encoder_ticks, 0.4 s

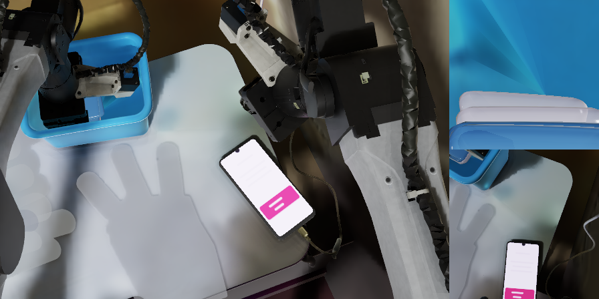R joints -3 76 84 -69 -14 -25, 306 -201 263, 47 22 -86, 44 -90 1, 45. L joints -22 144 128 -69 -2 74, 472 49 29, 9 0 -100, -99 9 -9, 63. Camera 22 -67 878, 34 -11 -93, -27 -96 1
2019,2917,2999,1262,1888,1765,45,1801,3688,3506,1258,2029,2889,63

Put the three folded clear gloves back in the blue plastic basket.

2019,2917,2999,1262,1888,1765,45,1801,3688,3506,1258,2029,2889,78
